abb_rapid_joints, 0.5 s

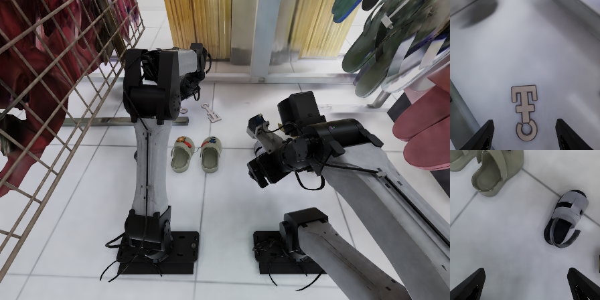R joints 12 43 38 -59 -10 -20, 171 -103 124, 39 26 -89, 57 -82 1, 87. L joints -8 134 110 -45 -34 -51, 537 188 65, 37 51 -77, 77 -64 -6, 67. Camera -113 -1 561, 61 1 -79, 0 -100 -1
T_ROB_R: MoveAbsJ [12.5,42.6,37.8,-59.2,-9.5,-20.4], vmax, fine, tool0;
T_ROB_R: g_MoveTo 86.7;
T_ROB_L: MoveAbsJ [-8.0,134.4,110.2,-45.1,-34.1,-51.1], vmax, fine, tool0;
T_ROB_L: g_MoveTo 66.8;

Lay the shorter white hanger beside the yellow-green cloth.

T_ROB_R: g_MoveTo 87.7;
T_ROB_L: MoveAbsJ [-7.9,135.6,108.3,-39.4,-37.3,-53.1], vmax, fine, tool0;
T_ROB_L: g_MoveTo 68.0;
